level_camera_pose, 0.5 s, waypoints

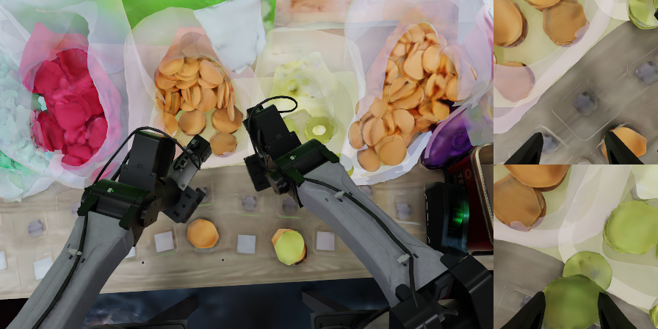R 39 697 194, -12 95 30, 92 0 38, 52. L -128 680 140, 20 94 28, 80 1 -60, 63. Camera 761, -1 96 27, 100 1 0
R510674298488595530592500538052 L468670285520594528580501440063

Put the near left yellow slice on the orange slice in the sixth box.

R487671273479595523575500566046 L467673319523592532581500442064
